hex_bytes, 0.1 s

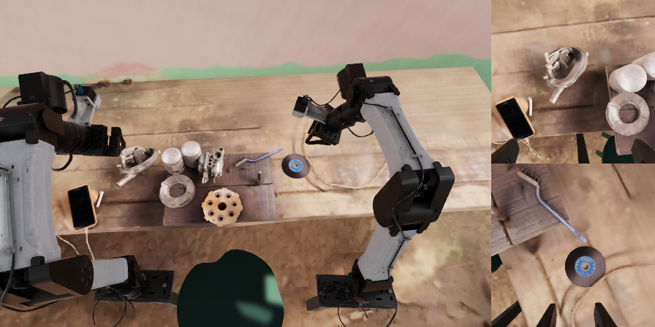R 189 656 473, -46 88 13, 34 3 94, 33. L -345 560 381, 3 89 46, 100 -1 -4, 95. Camera 872, 0 86 50, 100 0 0

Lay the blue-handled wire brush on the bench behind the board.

86D86E8D2885823670A83800800800800800800000
